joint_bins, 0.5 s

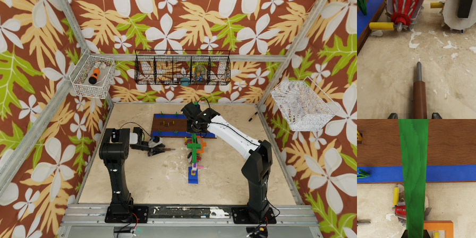R joints 41 114 112 -64 19 40, 388 -32 179, 48 -1 -88, -3 -100 -1, 10. L joints 1 122 61 -22 68 84, 351 154 12, 5 -92 -38, -100 -5 -1, 32. Camera -109 64 874, 63 0 -78, 0 -100 1

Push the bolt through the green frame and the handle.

128 128 128 128 128 128 0 129 126 127 131 133 124 0
